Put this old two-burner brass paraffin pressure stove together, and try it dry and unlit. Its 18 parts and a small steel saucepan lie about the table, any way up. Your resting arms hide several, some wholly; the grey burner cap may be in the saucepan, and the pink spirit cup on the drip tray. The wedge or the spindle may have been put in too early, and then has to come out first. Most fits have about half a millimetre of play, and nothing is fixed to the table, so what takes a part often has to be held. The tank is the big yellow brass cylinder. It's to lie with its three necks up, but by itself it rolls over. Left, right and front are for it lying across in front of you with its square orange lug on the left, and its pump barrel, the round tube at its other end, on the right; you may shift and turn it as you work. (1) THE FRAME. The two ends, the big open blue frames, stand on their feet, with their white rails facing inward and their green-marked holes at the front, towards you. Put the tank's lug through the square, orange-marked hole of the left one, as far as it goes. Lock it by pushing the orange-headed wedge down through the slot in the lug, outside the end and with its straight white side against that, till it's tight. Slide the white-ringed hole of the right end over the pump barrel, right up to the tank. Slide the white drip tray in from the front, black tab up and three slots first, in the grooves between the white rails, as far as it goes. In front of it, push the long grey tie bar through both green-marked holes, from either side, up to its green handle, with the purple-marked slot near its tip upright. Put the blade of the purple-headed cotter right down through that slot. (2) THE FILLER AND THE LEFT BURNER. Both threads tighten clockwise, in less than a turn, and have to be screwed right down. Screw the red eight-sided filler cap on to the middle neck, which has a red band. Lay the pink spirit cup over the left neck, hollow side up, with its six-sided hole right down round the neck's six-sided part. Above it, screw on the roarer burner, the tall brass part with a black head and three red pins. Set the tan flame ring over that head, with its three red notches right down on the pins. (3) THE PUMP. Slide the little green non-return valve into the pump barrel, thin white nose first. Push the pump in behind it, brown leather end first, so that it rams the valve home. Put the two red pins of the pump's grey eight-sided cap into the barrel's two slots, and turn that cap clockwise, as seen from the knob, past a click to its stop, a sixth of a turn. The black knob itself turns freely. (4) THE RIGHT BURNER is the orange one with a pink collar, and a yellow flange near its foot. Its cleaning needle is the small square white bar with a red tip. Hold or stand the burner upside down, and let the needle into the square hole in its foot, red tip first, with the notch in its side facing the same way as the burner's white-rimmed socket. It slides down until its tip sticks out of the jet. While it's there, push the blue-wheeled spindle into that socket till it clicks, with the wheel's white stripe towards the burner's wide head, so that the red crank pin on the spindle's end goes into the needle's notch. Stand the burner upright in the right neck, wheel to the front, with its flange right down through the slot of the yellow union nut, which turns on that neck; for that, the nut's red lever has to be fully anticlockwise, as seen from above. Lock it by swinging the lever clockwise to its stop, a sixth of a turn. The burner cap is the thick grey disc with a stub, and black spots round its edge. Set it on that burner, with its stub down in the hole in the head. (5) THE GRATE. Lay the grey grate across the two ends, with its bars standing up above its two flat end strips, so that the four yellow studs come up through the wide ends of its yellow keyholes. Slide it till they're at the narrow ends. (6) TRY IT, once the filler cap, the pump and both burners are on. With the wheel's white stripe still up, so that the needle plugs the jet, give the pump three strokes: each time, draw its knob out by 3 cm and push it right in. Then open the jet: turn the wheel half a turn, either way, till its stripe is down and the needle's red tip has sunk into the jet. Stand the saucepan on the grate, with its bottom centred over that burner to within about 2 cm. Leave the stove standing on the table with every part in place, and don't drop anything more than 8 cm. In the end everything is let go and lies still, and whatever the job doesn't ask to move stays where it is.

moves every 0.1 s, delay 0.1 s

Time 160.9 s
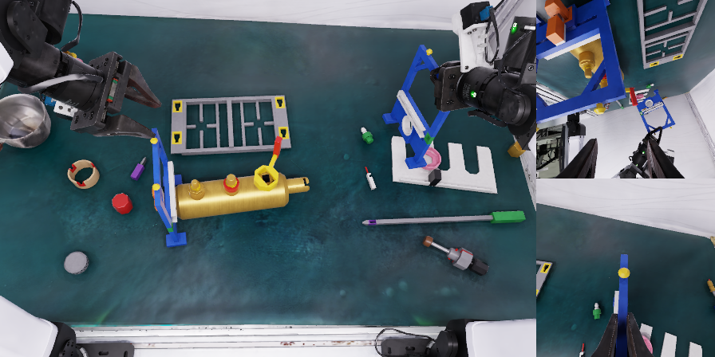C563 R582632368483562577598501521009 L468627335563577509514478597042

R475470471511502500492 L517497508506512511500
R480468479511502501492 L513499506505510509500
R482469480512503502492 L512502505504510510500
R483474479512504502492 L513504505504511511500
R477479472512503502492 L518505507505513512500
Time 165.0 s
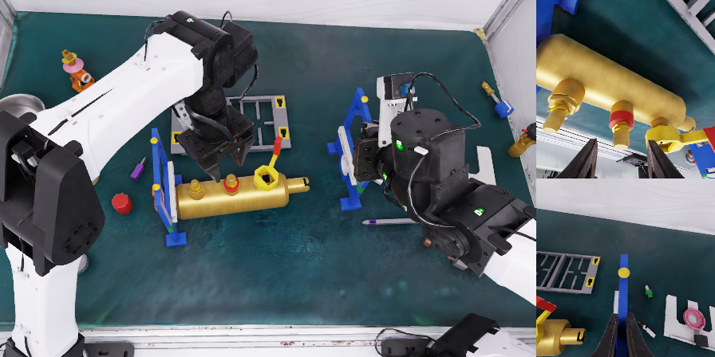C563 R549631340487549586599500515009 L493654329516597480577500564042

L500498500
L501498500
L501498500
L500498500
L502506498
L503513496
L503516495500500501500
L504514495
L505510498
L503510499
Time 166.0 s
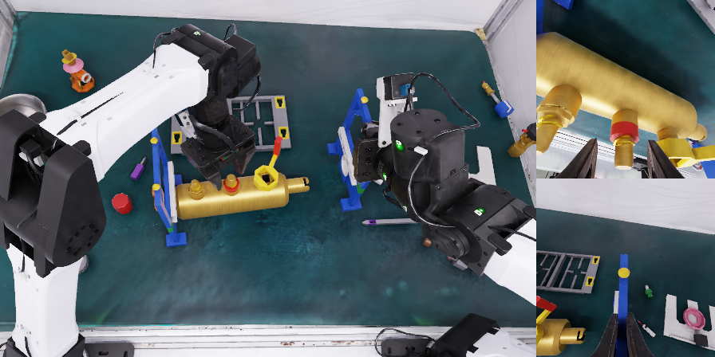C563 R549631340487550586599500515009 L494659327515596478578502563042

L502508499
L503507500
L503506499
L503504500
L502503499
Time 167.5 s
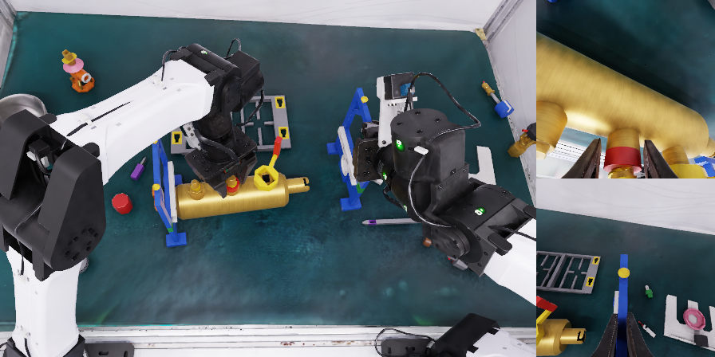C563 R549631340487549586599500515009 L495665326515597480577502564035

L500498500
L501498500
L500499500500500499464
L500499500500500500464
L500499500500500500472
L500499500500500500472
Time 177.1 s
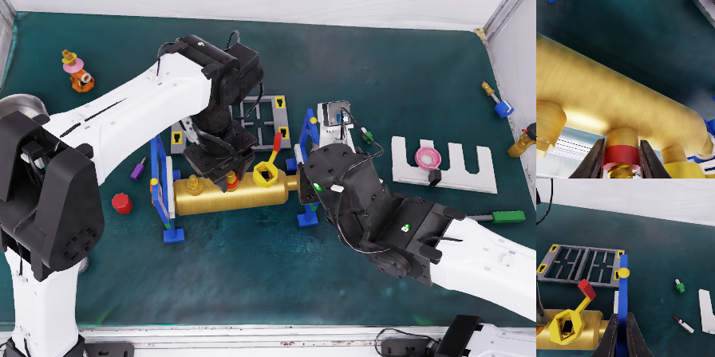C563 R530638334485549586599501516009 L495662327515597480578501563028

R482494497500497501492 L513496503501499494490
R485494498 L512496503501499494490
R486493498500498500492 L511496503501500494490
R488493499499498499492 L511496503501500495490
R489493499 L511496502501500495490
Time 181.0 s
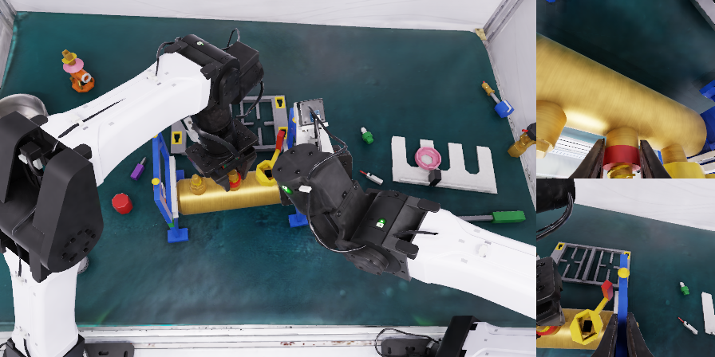C563 R523637333487550586598496517009 L496661327518596481578498562028

R500505500 L501507500
R499503500 L501505500
L501503500
L501502500
L501502500
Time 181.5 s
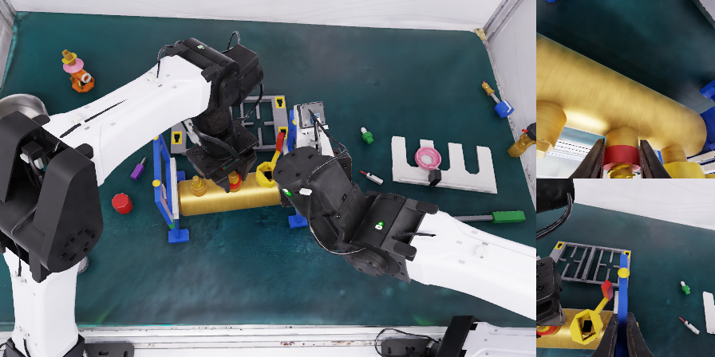C563 R523638333487549586598496517009 L496662327518596481578498562028

L500502499
L500502499
L500502499
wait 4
L500501500
R500500500 L500500500
R500500500500500500525 L500500501500500500525
R500500500500500500525 L500500500500500500525
R503502500500501498520 L499500500500500500522
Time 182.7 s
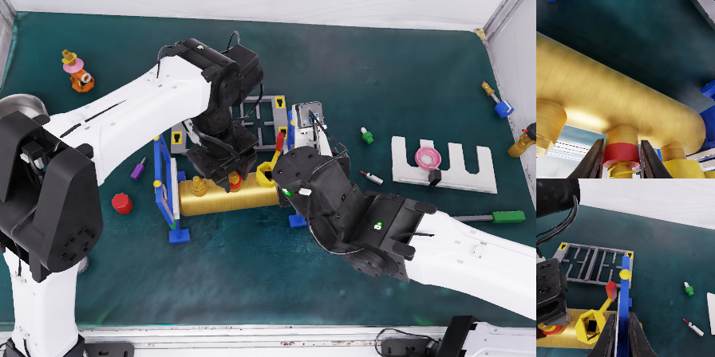C563 R521637333484548586598499519022 L497663328519596481578497563041

R510507500498502495500 L496500499
R511508500498502494500 L494501498499501503500
R511508500498502494500 L494501498499501503500
R511502496498502494500 L493495499499501503500
R510496493498502494500 L492489500
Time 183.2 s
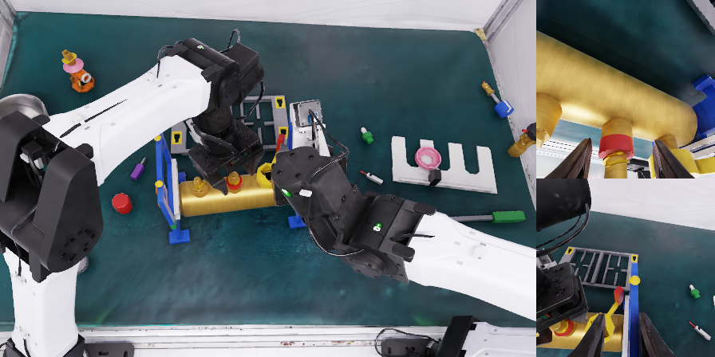C563 R520637333483548586598500519032 L497662328521596482577495563052

R509480485499502496500 L490474503
R508463480 L487464505
R507466483 L487473503498501503500
R508479491 L488491497496501504500
R510498497499503497500 L489508491494502506500
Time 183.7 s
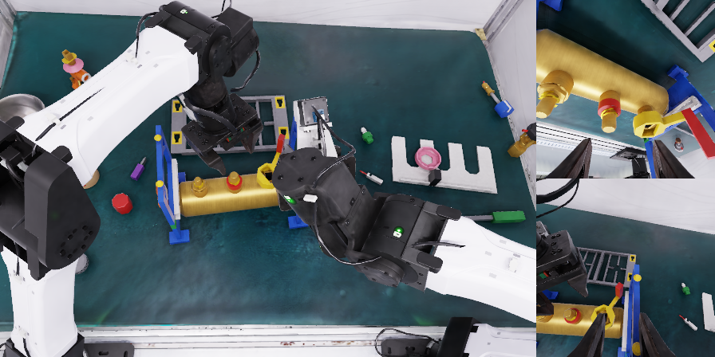C563 R521628328483548586598500520033 L497649332524596486576491564052

R507504498498502496500 L492511492495502505500
R505502499499502497500 L494511495496502504500
R504500500 L494511497497502504500
R503499501 L495511497497502504500
R501498501 L496510498498501503500
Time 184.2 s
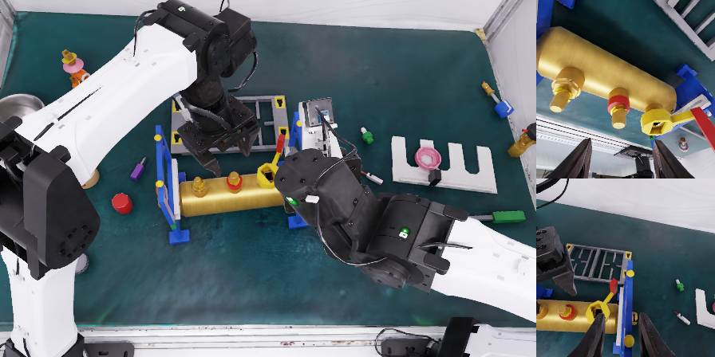C563 R523629327486550585598497518033 L495649330521596483577494563052

L497508499
L499504500
hold
hold
L501500502
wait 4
R514497504497502498527
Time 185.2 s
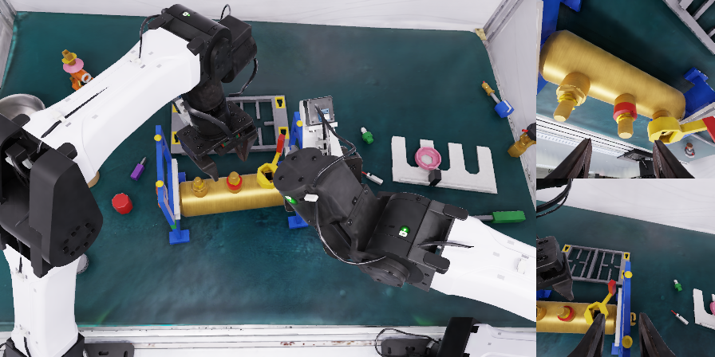C563 R524628327487550586598496517033 L494652329519596481578497563052

R528494508494504497527
R540492511492505495515
R534494507493504496500
R534500502491503496507
R535506500489503496507
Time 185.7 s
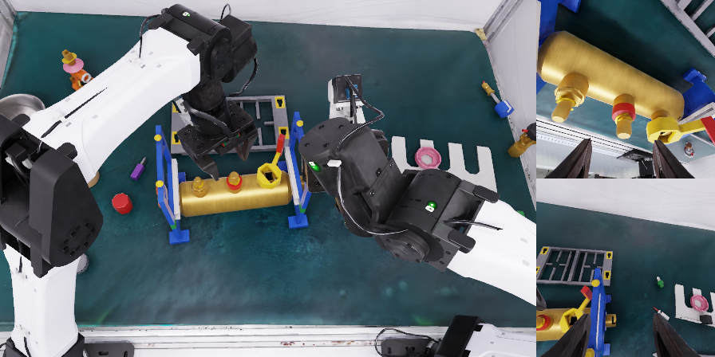C563 R534626332496554584599494509060 L494652330519596481578497563052

R543510502487504495500
R534506500490502497500
R530510499489502498500
R530515499488502499500
R536521501486504499500
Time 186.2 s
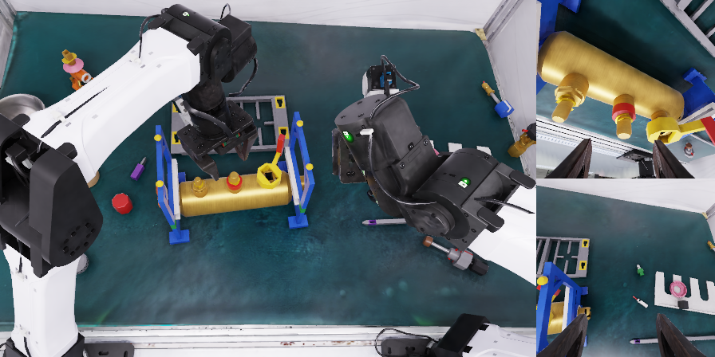C563 R548629334505564576600490501065 L494652330519596481578497563052

R528517500489503499500
R524522499488502500500
R523528500486503500500
R530535502484505501500
R523531500486503500500
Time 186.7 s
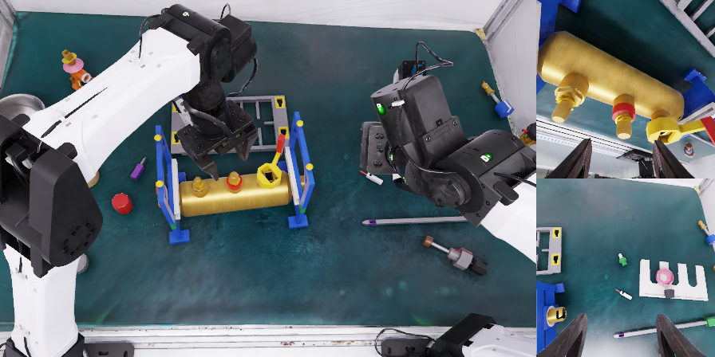C563 R561635337513573567599490492065 L494652330519596481578497563052

R520532499487502502500
R520536500486503503500
R526543502484505503500
R520536501487504503500
R517534502488503504500
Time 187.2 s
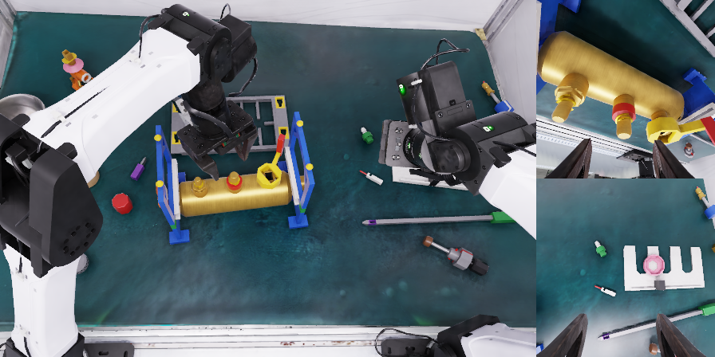C563 R572645340519583553598489482065 L494652330519596481578497563052

R519532505489503506500
R523537509488505507500
R518529507491504506500
R515526509493503507500
R516523513494504509500
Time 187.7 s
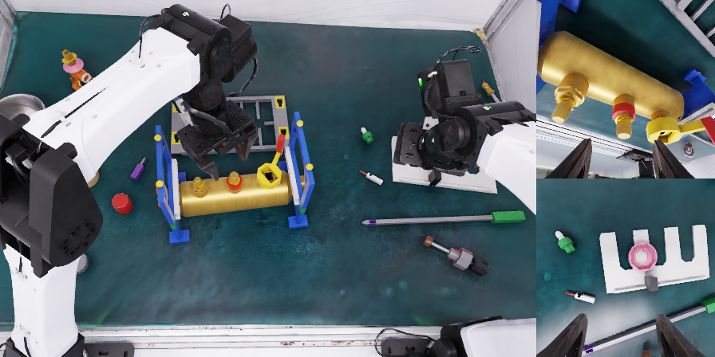C563 R582657342520590538596490474065 L494652330519596481578497563052

R521526517493505509500
R517521514494504508500
R512517512496502508500
R509512510497501507500
R509511511497501507500
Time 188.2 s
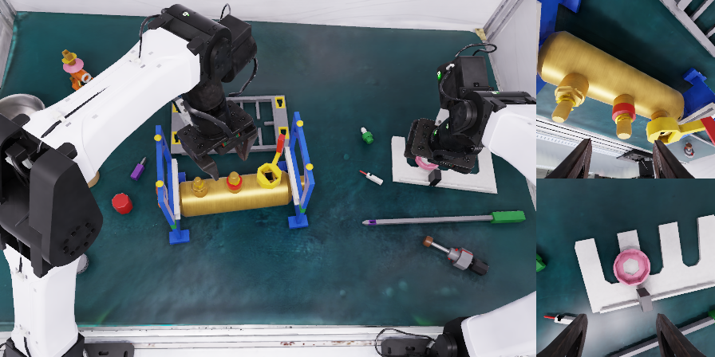C563 R590665347517594529594494466065 L494652330519596481578497563052

R510512509497501506500
R507511506497501506500
R505509504498500505500
R503508504498500505500
R503507504498500504500
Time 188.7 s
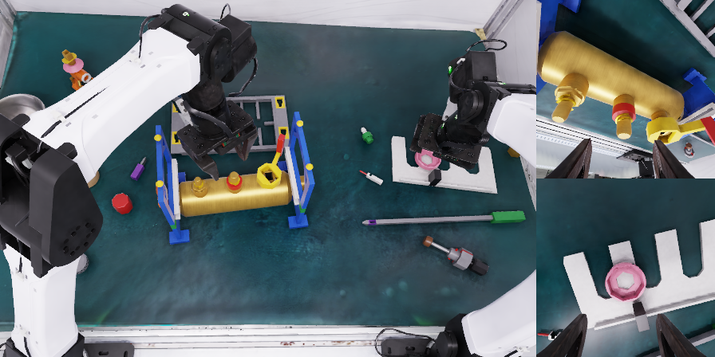C563 R594669350514596526592497462065 L494652330519596481578497563052

R504508504498500504500
R505508503497500504500
R503507500498499504500
R501505499498499504500
R498504497498498503500
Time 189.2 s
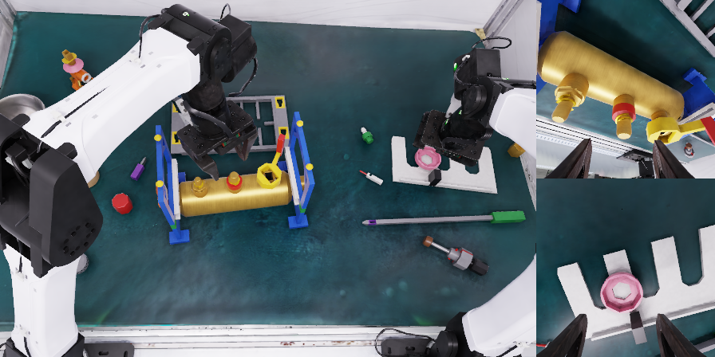C563 R596670352513596525592498460065 L494652330519596481578497563052

R498504497498498503500
R498504497498498503500
R498504497498498503500
R499504497
R499503497
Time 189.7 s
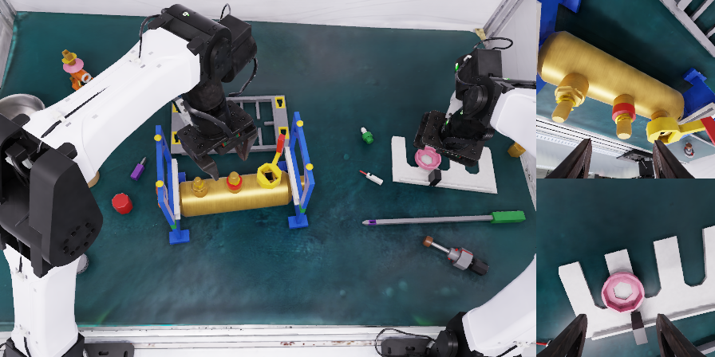C563 R596671352511596524592500461065 L494652330519596481578497563052

R499502497
R499501498
R500501498
hold
hold
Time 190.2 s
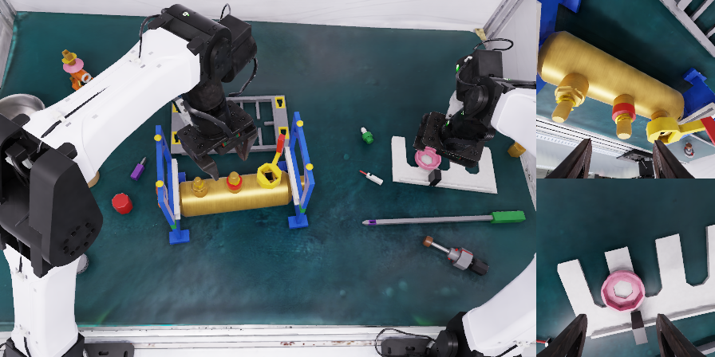C563 R596671352509597523592500462065 L494652330519596481578497563052

hold
R501509501
R502516503500499500500
R502518503
R502518503
R501516503
R501514504502498500500
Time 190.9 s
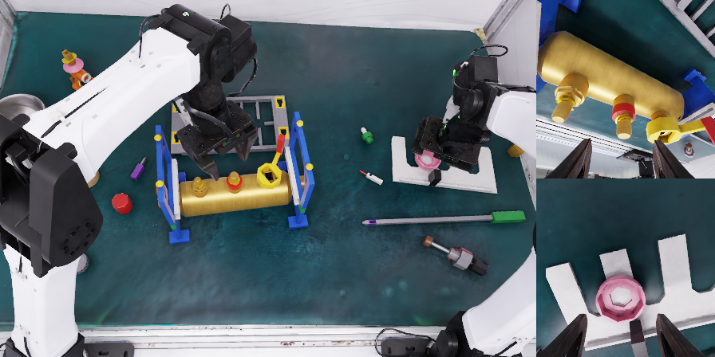C563 R596676352509597522593500462065 L494652330519596481578497563052

R501513504
R501512503
R501512503
R500511502
R500510501
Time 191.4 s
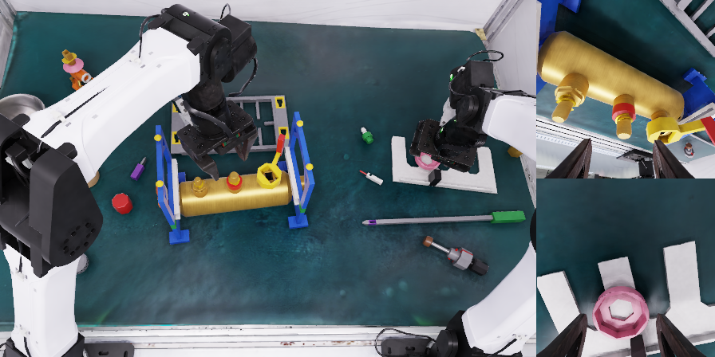C563 R597680354509597523593500464065 L494652330519596481578497563052

R500508501
R500506501
R500505500
R500505499
R500504499
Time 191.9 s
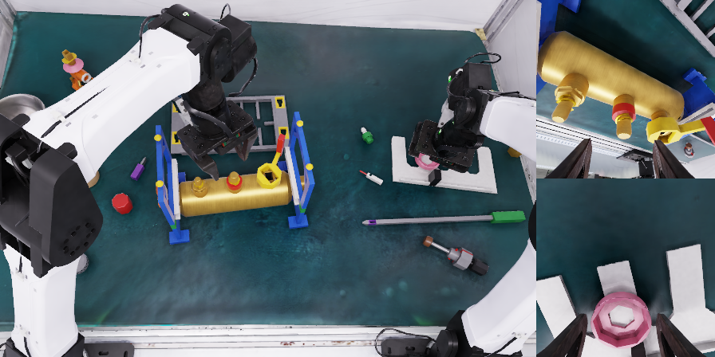C563 R597681354509597523593500464065 L494652330519596481578497563052

R500504499
R500503499500500500494
R500502500500500500494
hold
hold
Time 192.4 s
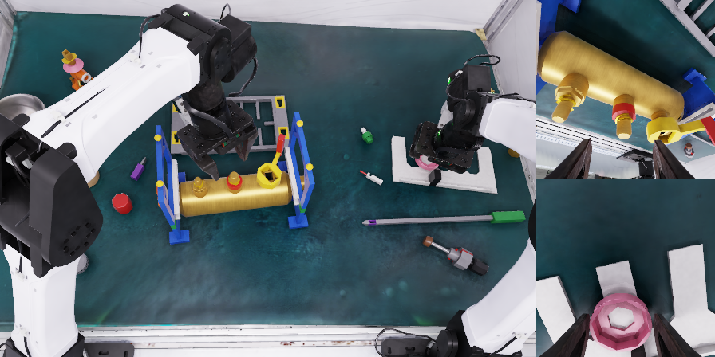C563 R597682354509597524593500464060 L494652330519596481578497563052

hold
hold
R500500499500500500460
R500500499500500500460
R500500499500500500460
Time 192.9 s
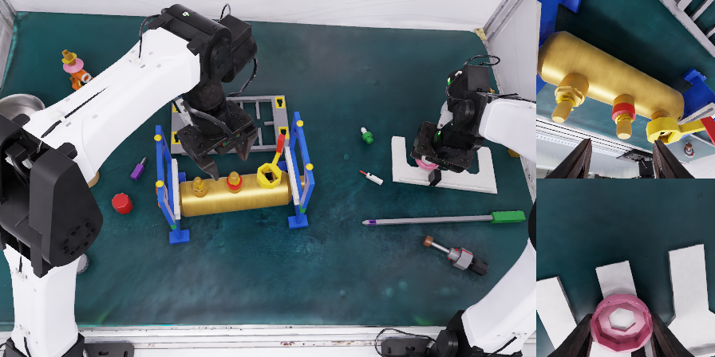C563 R597682354509597524593500464052 L494652330519596481578497563052

R500500499500500500460
R500500499500500500460
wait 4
R500490502
R501480504
R504478518
R507477534501501499490
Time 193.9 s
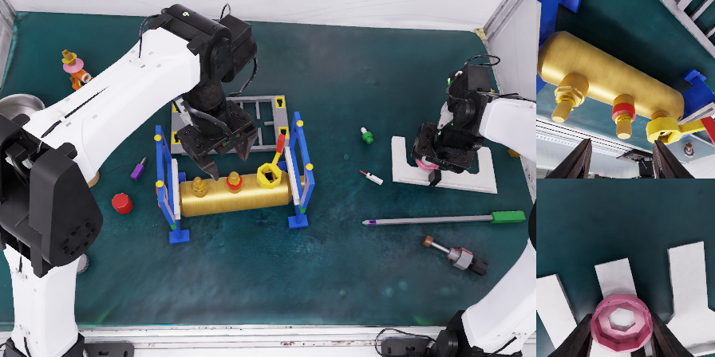C563 R597681354509597522593500464052 L494652330519596481578497563052

R507482536
R508493534
R508499530
R510498534498501500490
R507496525
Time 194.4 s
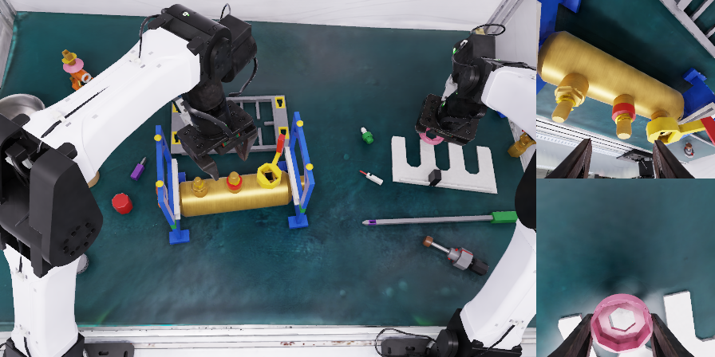C563 R600677368509597524593500463052 L494652330519596481578497563052

R505496519
R504497516
R505498518500501500490
R505499517
R504498513
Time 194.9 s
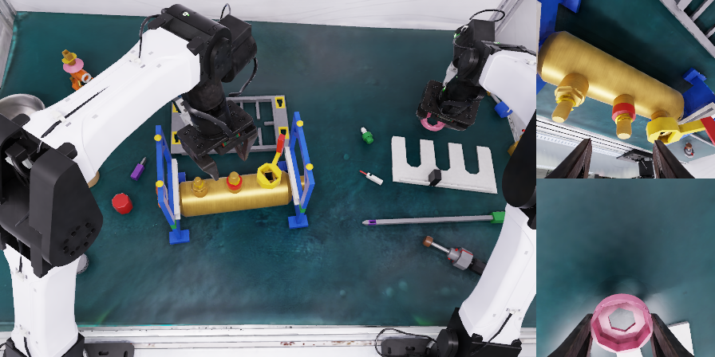C563 R602678376510597524593500462052 L494652330519596481578497563052

R503496513
R503496512
R503496512
R503497512
R503497510
